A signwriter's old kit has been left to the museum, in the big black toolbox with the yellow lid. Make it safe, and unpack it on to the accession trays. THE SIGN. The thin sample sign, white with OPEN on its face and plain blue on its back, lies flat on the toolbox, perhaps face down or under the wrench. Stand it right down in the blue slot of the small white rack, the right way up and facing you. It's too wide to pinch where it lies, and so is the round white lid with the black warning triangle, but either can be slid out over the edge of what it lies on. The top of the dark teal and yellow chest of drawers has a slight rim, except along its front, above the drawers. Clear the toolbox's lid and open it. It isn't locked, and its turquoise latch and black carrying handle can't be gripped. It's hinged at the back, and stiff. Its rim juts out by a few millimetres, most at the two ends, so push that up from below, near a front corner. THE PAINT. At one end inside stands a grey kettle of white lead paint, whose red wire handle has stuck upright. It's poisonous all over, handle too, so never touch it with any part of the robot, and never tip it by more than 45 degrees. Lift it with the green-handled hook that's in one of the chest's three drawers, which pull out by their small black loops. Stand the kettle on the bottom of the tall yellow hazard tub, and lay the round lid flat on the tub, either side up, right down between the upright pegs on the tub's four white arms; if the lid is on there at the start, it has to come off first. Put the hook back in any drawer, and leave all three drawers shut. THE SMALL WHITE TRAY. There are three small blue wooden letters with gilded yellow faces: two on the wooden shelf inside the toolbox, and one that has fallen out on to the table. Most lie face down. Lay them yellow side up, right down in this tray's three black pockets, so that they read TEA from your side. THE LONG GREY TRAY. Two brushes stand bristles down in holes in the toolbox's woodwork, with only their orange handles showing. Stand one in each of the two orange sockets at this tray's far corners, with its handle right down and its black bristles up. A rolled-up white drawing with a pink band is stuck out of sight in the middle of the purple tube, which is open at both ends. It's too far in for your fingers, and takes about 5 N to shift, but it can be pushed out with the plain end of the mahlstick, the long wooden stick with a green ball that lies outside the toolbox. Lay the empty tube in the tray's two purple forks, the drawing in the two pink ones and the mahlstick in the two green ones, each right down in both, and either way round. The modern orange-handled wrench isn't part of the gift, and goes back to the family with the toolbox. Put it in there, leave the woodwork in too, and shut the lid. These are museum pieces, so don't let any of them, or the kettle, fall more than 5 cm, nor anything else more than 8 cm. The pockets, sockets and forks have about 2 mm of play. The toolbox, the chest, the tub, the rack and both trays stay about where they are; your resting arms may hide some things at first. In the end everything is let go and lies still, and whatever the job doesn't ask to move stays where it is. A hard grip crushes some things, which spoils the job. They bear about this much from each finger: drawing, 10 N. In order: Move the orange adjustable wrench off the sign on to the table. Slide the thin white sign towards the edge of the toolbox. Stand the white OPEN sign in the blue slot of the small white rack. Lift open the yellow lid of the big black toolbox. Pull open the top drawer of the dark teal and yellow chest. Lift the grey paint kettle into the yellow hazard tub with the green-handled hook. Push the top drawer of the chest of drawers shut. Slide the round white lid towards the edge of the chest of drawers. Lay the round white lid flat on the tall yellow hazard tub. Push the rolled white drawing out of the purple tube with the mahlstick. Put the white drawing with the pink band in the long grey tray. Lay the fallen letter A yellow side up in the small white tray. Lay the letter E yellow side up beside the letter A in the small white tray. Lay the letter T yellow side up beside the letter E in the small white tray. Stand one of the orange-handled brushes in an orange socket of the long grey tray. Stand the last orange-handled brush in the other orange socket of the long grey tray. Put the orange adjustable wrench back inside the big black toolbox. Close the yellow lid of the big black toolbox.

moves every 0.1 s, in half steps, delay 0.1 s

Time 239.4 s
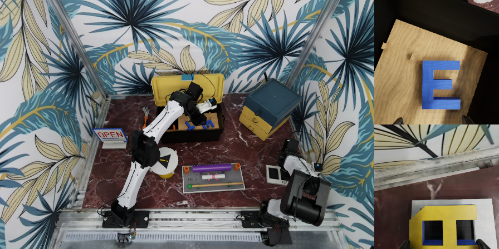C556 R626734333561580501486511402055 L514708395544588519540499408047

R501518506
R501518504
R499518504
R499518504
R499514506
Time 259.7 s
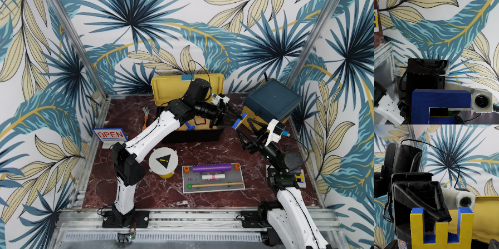C556 R547651351433471569565524573078 L544651354594525477528405513035

R497508495496494501500
R497510496496496499500
R497508496
R498508498
R498510502
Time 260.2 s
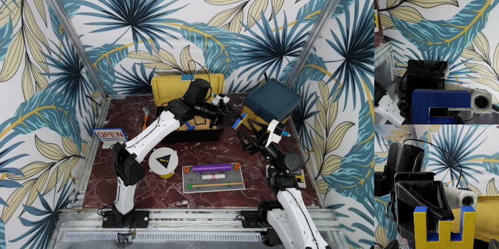C556 R546651351432471568563524574078 L544651354594525477528405513035

R500508502
R500506502
hold
hold
R497498505
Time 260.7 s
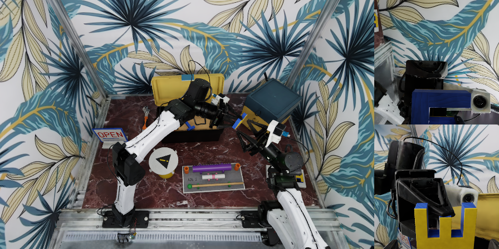C556 R546652350432472568563524574078 L544651354594525477528405513035

R496494509502502502500
R492492512
R491488516
R491482514504504501500
R491474514508504500500
R490468510510504500500
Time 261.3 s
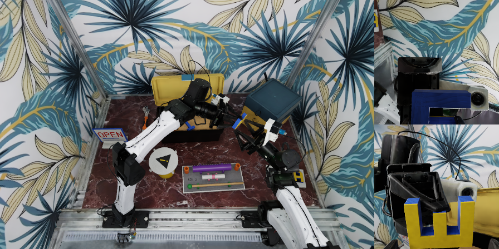C556 R545654353431475568562528573078 L544651354594525477528405513035

R490464510510502500500
R493464505512504500500
R499464504513504502500
R500466502513504502500
R502466500513504502500
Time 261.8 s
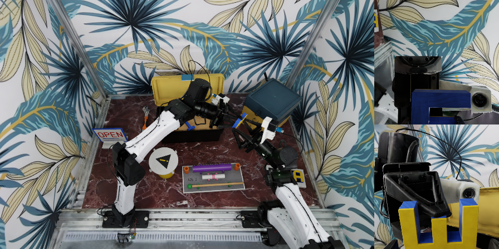C556 R543654354431476568562528573078 L544651354594525477528405513035

R502466500513504502500
R502466500513504502500
R500470498510502500500
R500478498508502500500
R500490498
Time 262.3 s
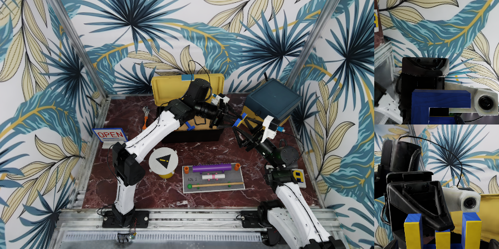C556 R543650354432472568563525574078 L544651354594525477528405513035

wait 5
R500504502
R500504502
hold
R503506493
R506508489498496498500
R506510489
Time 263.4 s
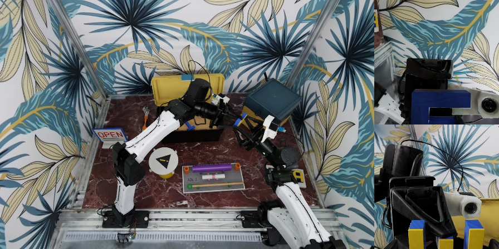C556 R543650354432471568563524574078 L544651354594525477528405513035

R506516489496496499500
R508520488494496499500
R508524490492496500500
R511528492492498500500
R511528492492498500500
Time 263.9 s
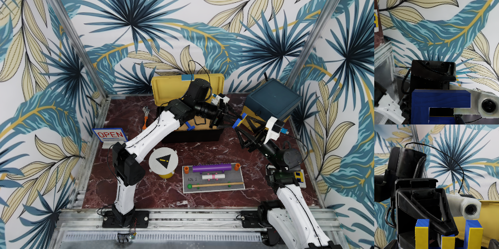C556 R545649352432470567563522574078 L544651354594525477528405513035

R511528492492498500500
R505526495492498500500
R502524498492496500500
R498524500490496500500
R500524500490496502500
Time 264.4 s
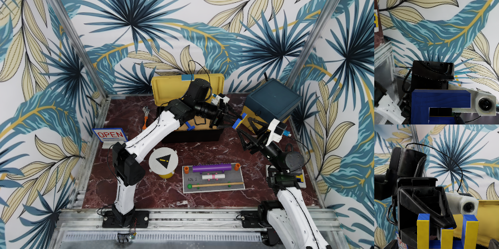C556 R546649351432470567564522574078 L544651354594525477528405513035

R500522500492498502500
R500524500492498500500
R500518500494498499500
R500510500
R500506500
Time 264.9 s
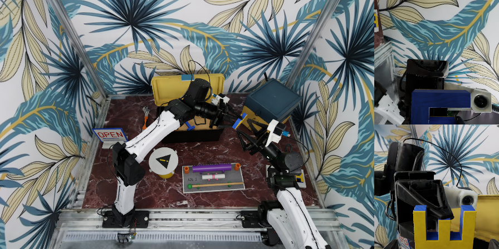C556 R546652351432472568563524574078 L544651354594525477528405513034

R500504500
hold
hold
hold
R497498507
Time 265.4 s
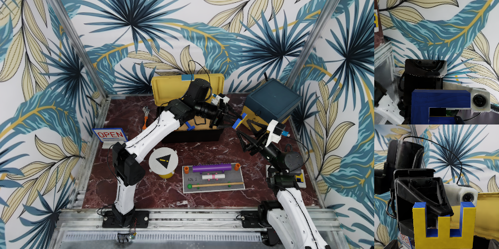C556 R546652351431473567563525574078 L544651354594525477528405513034

R494496511500502500500
R492492512
R491486514
R489484516504504501500
R489478516506506501500
R491470514508504500500
R490464510510504500500
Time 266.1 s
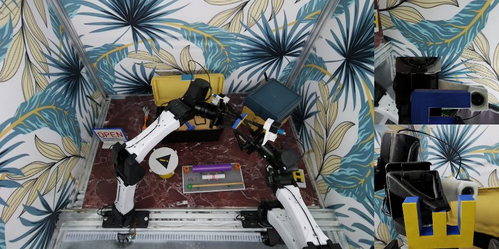C556 R544655353431475568562528573078 L544651354594525477528405513034

R495462507510504500500
R496466503510504500500
R500470502510504500500
R500472502508504500500
R500472502508504500500
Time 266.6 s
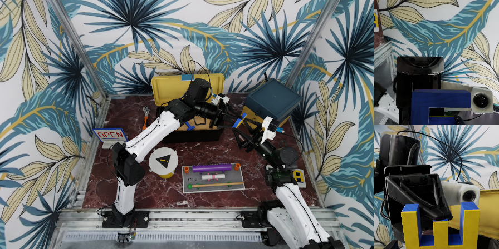C556 R543653354431475568562527573078 L544651354594525477528405513034

R500472500508504500500
R500476500508502500500
R500488502
R500496502
R500496500
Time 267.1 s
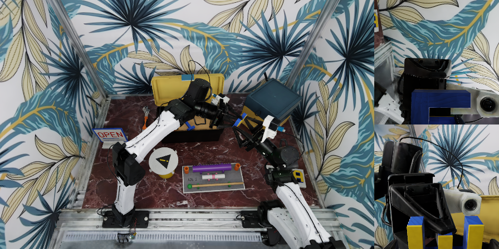C556 R543651355432473568563525573078 L544651354594525477528405513034

R502492498
R500494498
R500494498
R500496498
hold
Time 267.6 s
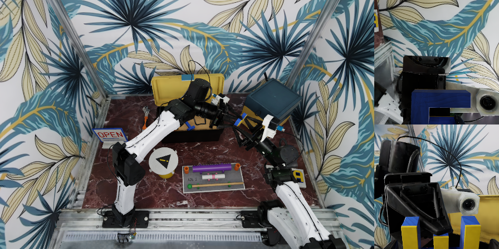C556 R543651355432473568563525573078 L544651354594525477528405513034

hold
hold
R500502498500500500494
R500502498500500500494
R500502498500500500488
R500502500500500500488
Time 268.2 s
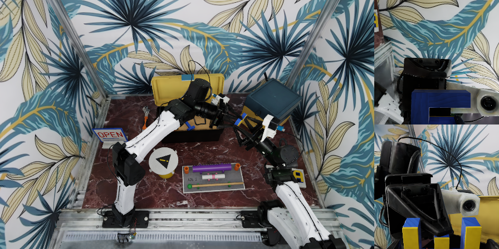C556 R543651355432473568563525573069 L544651354594525477528405513034

R500502500500500500488
R500502500500500500488
R500502500498500500488
R500502500498500500488
R500502500498500500494
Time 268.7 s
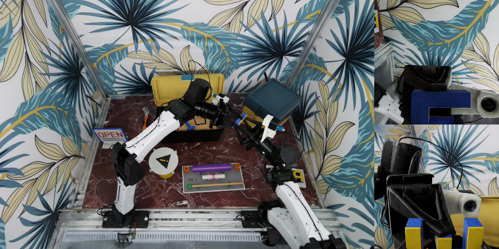C556 R543650355432472568563525574056 L544651354594525478528405513034

R502502500498500500494
R502502500498500500494
R500502500498500500504
hold
hold
L500500500500500500514
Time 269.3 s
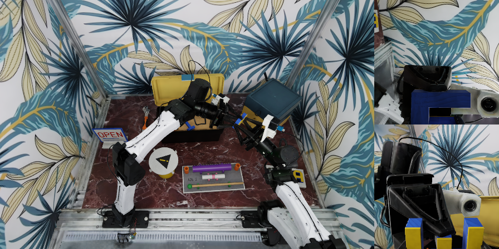C556 R543650355432472568563525573056 L544651354594525478528405513034

L500500500500500500512
L500500500500500500508
R501504504
R500502502
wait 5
R516522491490500502500 L472500502499502504500
R535544479480502502500 L442502503499504506500
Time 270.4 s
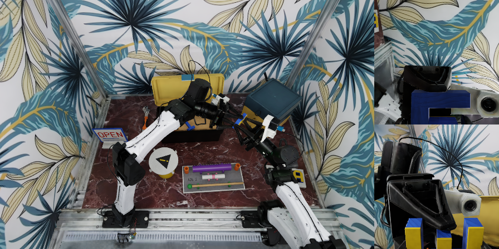C556 R543651355432473568563525573056 L544651354594525477529405513046

R562576486461520508500 L411526522501490524500
R575604495443534511500 L387546545506476540500
R579618507430546516500 L385566557512464559500
R587628515422556517500 L392580564518456572500
R593638516418562516500 L401594566522452579494
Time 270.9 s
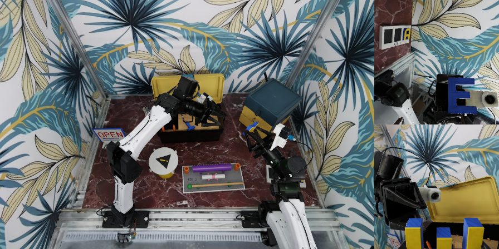C556 R556661351449486585573545551056 L527660365588547492547413517046

R598634511417564514500 L401624577517448588494
R600618499423566513500 L398644583512446593488
R600608490427566512500 L397644588510444594491
R598604481429566512500 L392640585513444595495
R599602476429566512500 L388630581513442595500
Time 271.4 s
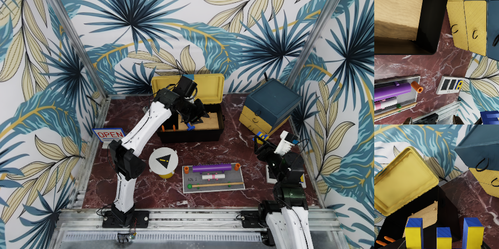C556 R573681352484527595577564494056 L512682379552583520578444529033

R597600473429566512500 L390620575512444591500
R593596467429566514500 L397614567512446589500
R588588462432566516500 L419600555508456574500
R586582459436566515500 L438584545508464560500
R581576455438566514500 L454548523506476540500
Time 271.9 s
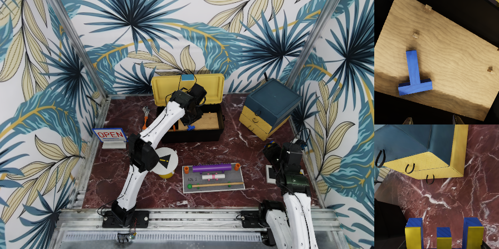C556 R588698348512564576560556443056 L501703392507594532585478547033

R578574452438566514500 L463516507505484526500
R574568451440568514500 L471496498503490516500
R571564449439568512500 L477492496502492512500
R569564448438568508500 L480492494502494510500
R571562445438568504500 L482496493502494510500
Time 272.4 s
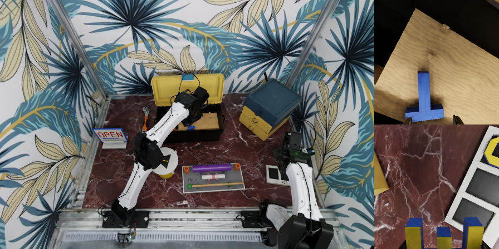C556 R604715341527592527519523404056 L497707395496594535584485552033

R568560452441562501500 L484500493500496510500
R565560459445556501500 L489500494499498506500
R549560472461540498500 L493500495
R535558481475526497500
R516556476483514497500
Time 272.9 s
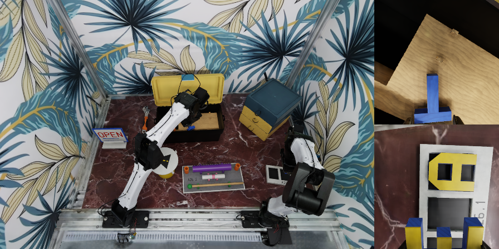C556 R614727338526596491489494401056 L496707395491593535584488553033

R507558472485508499500
R500546467485504499500
R500528471487502498500
R502512479491502498500
R502508479491502498500
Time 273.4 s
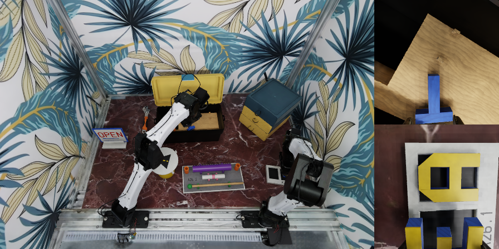C556 R615735337526596487486490402056 L495708394491593534584488554033

R501508475489502498500
R499508476490502500500
R499508476490502500500
R498506480492502502500
R499504484492500502500
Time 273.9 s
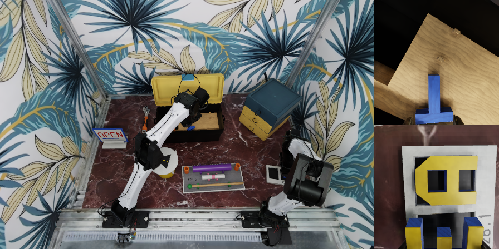C556 R615735335527595485485489402056 L495708394491593534584489554032

R498502490
R499500494
hold
hold
hold
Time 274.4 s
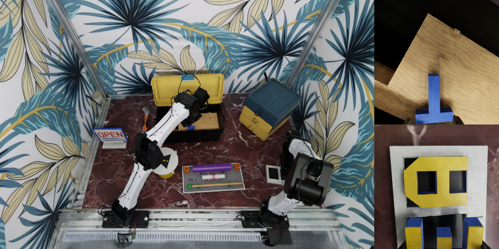C556 R615736334526595482484486402056 L495708394491593534584489554032

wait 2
R498504500
R498506498
R498512498
R498514500
R499514506
R502514508
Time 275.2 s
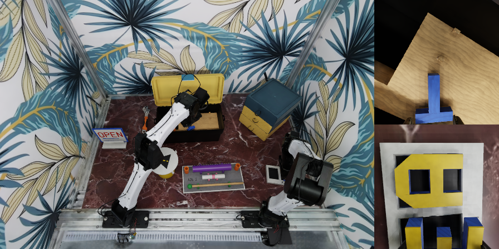C556 R614737333526595481484484402056 L495708394491594534584488553032

R502512510
R502508508
R498504513
R497502515
R493500518
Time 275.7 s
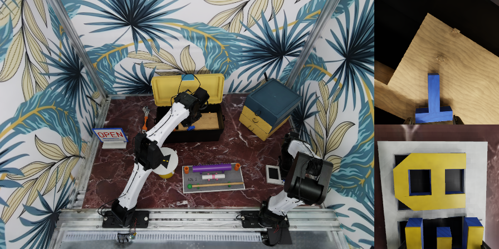C556 R615738333526595481484485402056 L495708394491594534584488553032

R494500520
R492498522505500497500
R491496526505500497500
R494494524507500496500
R498494521506502499500
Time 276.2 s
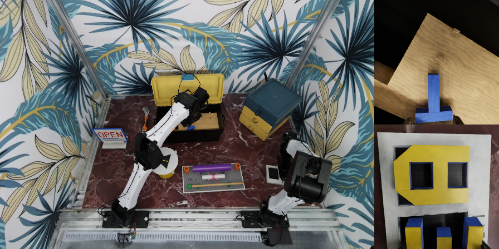C556 R613739333526595480485484402056 L495707394491593534584488553032

R500494518506502499500
R500494518506500499500
R500494518506500499500
R500494518506500499500
R501496516
R500498512
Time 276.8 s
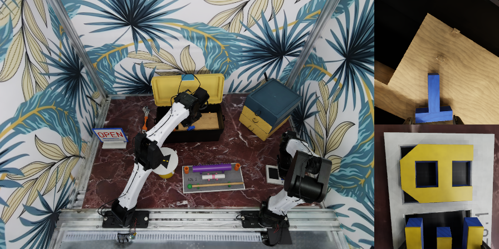C556 R613738334526595481484485402056 L495707394491593534584488553032

R500500510
R500500510
R500500510
R502500510
R502500508
R502500508
R499500506
R499500506
R499500506
R501500504
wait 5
R499502506
R500502508
R502502508
R502502508
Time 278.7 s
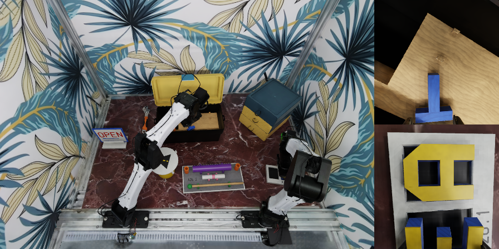C556 R613738335527595482484485402056 L495707394491593534584488553032

R499502506
hold
hold
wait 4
R500502498498500500518
R500502498500500500518
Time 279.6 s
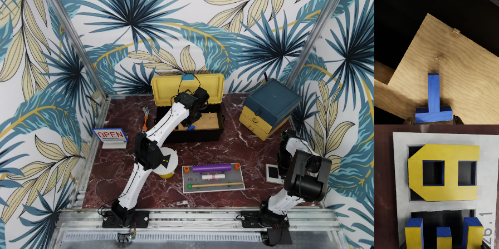C556 R613738336527595483484486402058 L495707394491593534584488553032

R499502496498500500512
R497500486
R497500484
R497500486
R497502486
R497502486
R497500486
R497500486
R497496486
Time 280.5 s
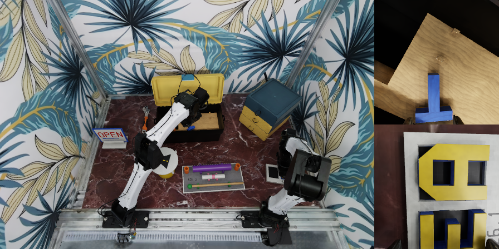C556 R614738338527595484485488402072 L495707394491593534584488553032

R497490486
R498484490
R500478492
R498470490496502501500
R498462488
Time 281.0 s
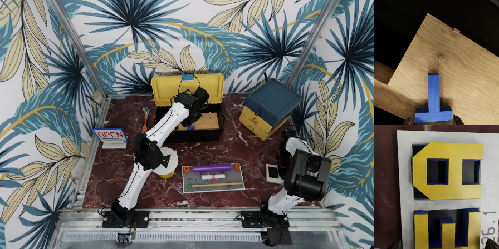C556 R613738337526595482485486402072 L495707394491593534584488553032

R493448487494502501500
R492438491496504501500
R492426512504502497500
R491420526511498496500
R492438524511498496500
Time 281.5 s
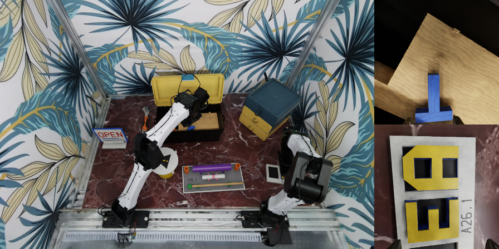C556 R611729336525595479484483403072 L495707394491593534584488553032

R496458513507498496500
R499478504
R501484504
R502484508
R502484510505500497500
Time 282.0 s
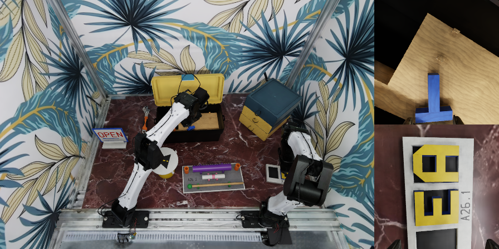C556 R611725337526595480484484403072 L495707394491593534584488553032

R502486510505500497500
R504488507
R503492504
R502496502
hold
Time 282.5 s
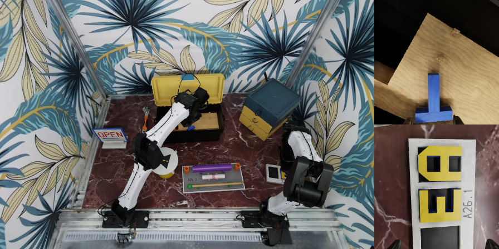C556 R611724338526595482484486402072 L495707394491593534584488553032

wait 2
L501518506
L502534512
L505532513502500500500
L508524519505502497500
L508518521507502495500
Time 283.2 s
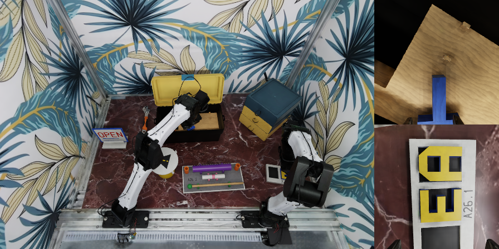C556 R611723338526595483484487402072 L495713394490594532584491554032

L507512517507502495500
L506506519507502495500
L504502520507502495500
L502504518505500497500
L501502514
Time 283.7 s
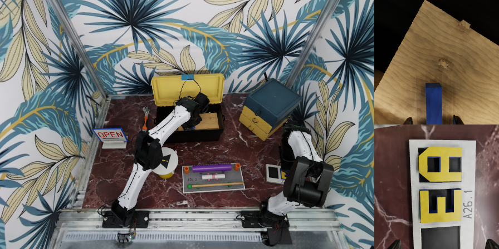C556 R611723338527595483484487402072 L496717396490594533584490553032

L500504512
L498510513
L496516513
L496514511
L497510507
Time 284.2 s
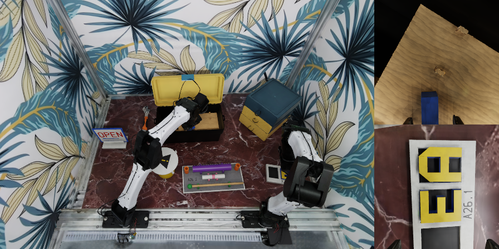C556 R611723338527595483484486402072 L496719398491593535584488553032

L500506502
L500506500
L500506498
L498506498
L498506498
L498504498
